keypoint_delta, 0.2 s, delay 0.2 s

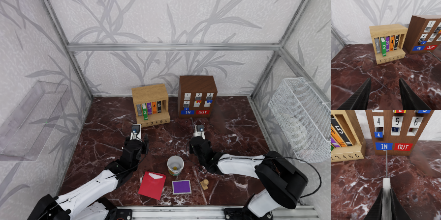R 164 800 470, -5 49 87, 100 0 6, 15. L -122 717 436, 7 35 94, 100 0 -7, 56. Camera 889, 0 77 64, 100 0 0

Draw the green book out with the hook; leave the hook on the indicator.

R472474497525496505495495501 L500500500504501499495501500
